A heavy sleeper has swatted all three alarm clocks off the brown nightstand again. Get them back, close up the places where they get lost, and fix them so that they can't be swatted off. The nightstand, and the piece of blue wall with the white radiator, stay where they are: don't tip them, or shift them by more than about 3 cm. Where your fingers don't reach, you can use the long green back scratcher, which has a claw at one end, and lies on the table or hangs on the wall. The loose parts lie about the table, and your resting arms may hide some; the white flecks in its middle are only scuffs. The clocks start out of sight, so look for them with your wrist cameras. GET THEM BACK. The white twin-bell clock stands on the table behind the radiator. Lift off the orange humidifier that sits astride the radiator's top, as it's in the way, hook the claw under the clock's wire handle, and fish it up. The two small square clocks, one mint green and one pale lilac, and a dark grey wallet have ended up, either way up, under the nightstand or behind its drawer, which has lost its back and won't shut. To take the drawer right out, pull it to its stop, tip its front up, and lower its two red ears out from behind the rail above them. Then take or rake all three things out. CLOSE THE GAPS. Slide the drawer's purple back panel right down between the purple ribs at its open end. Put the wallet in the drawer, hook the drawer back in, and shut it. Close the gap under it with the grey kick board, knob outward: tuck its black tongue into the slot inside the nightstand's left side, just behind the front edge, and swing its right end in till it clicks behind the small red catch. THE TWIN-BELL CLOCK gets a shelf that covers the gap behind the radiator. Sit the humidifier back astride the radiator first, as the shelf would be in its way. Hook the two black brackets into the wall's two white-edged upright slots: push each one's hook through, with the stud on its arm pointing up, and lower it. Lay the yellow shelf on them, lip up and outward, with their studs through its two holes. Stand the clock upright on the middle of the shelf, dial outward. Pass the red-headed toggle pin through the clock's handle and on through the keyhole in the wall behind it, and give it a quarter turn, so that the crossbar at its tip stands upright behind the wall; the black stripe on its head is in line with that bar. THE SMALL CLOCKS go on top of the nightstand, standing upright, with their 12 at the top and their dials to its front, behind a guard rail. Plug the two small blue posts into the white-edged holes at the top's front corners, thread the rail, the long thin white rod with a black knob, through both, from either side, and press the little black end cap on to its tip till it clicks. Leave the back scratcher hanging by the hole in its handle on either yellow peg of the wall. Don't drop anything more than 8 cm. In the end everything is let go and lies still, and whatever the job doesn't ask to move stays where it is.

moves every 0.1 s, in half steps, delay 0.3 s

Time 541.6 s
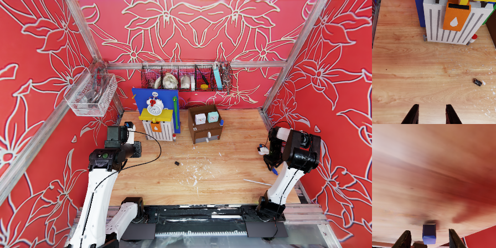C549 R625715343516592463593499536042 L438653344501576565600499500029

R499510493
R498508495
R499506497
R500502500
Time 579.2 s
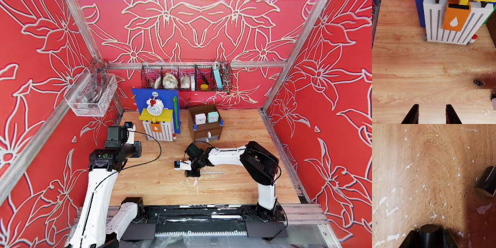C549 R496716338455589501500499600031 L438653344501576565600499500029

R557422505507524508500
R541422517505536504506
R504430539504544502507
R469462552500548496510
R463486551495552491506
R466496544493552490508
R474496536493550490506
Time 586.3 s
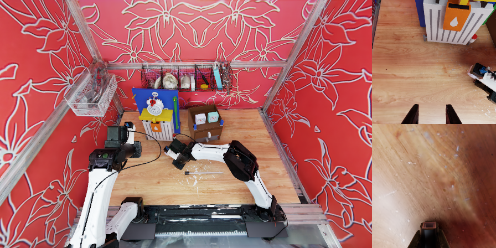C549 R481716354468593520552499585017 L438653344501576565600499500029

R497470496502490501490 L504510497495512502500
R494442493502480501490 L509520495490528502500
R492440494504482502490 L509522495490526502500
R516440503505472503490 L519534491489536499507
R543446511508462502490 L530546488489546499507
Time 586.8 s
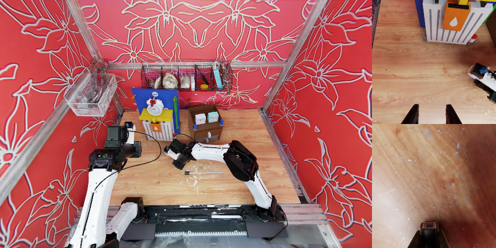C549 R482716354469593520551499586017 L438653344502576564600499499029

R568442521511458501490 L535554487493550497507
R580438531513460501490 L541552488497554496500
R572444525512462503490 L541540493500550496500
R568448519512462503490 L540532499505546494500
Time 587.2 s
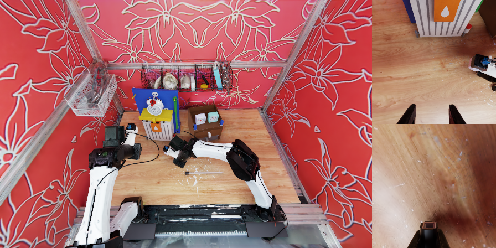C549 R484711355468593517540497591017 L439657344510579560599499484036

R571450513512462503490 L541528502510544493500
R575450515512462503490 L541532502510544493500
R557456509509468504490 L533522500509534495500
R555454510511470505490 L535520501510532493505
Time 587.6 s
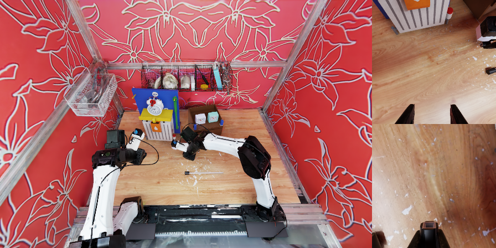C549 R496704362466592517528492596017 L443665342524581554593496464039

R560458508511470505490 L538524500510534493505
R572454512511470505490 L541532497511536492500
R557458509509476504490 L536524499508530493500
R557456509511476505490 L538522500511532492500
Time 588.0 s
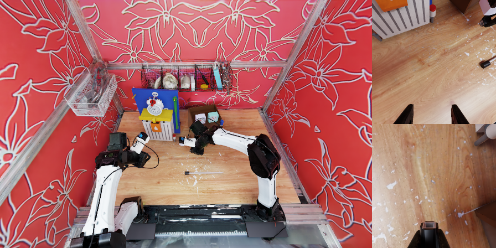C549 R505699367463591518518488598017 L447669342532580551587496452041

R558458507511474505490 L542522500511534492500
R568456510514474504490 L548534496509538491500
R557460507511480505490 L539524496508530493500
R557462507512478503490 L541522497509530491500
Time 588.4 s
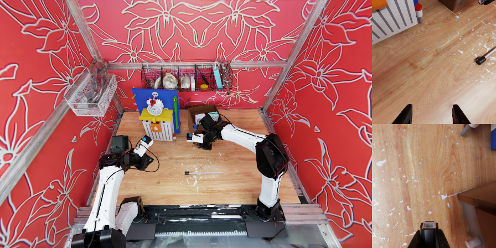C549 R516694372461590519509483598017 L451675342541577548580495440043

R557462507514476504490 L543524498509532491500
R566458511515474505490 L551534495509538491500
R553458509513480506490 L542524495509530491500
R550456510515478505490 L541522497510530489500
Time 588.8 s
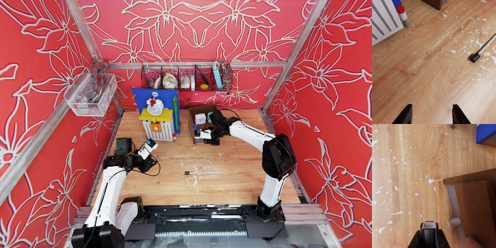C549 R526690376459589521502478597017 L455680341548575545571496430043

R551454513518476504490 L543522498510532489500
R559444521522474506490 L551530495510538489500
R548444520519480507490 L543522494507530490500
R545442521522478506490 L545522494510530489500
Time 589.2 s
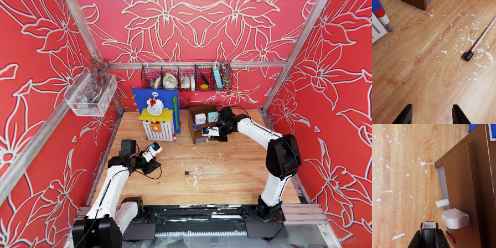C549 R536688381458588523496473596017 L460685341555573540562496421043

R546444519522476504490 L546520495510532487500
R557446525524474505490 L552528493509536486500
R548454520521478503490 L543522494506530487500
R547460522519480502490 L544520492508530488500
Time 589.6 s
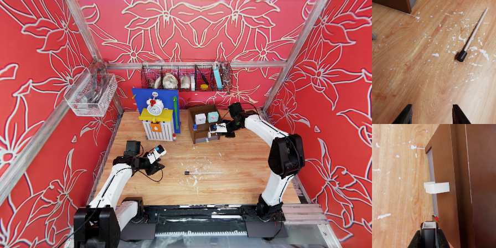C549 R546684386457586527491466594017 L465690341562571534551497414043

R544468523517480501490 L548520492510532487500
R554472532516482503490 L556530489509536486500
R544484525510486502490 L543522489506528487500
R541494530505492503490 L544520492508528488500
